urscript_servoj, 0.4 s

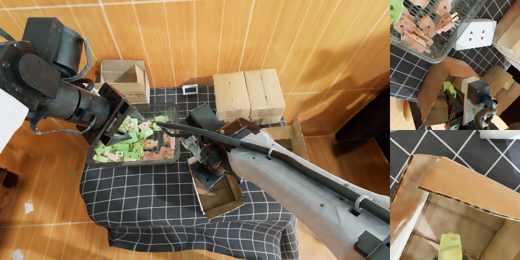R joints 34 104 75 -50 -3 -9, 303 -13 79, 13 15 -98, 69 -72 -2, 15. L joints -3 94 99 -77 23 -53, 342 149 255, 26 -40 -88, 66 -59 47, 44. Camera 112 -3 628, 51 5 -86, 2 -100 -4
servoj([0.5922, 1.8227, 1.3024, -0.8668, -0.0470, -0.1565]) # right
rq_move(213) # right
servoj([-0.0478, 1.6431, 1.7213, -1.3491, 0.4047, -0.9181]) # left
rq_move(133) # left

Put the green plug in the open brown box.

servoj([0.6037, 1.8287, 1.2476, -0.8287, -0.0207, -0.1404]) # right
rq_move(255) # right
rq_move(131) # left
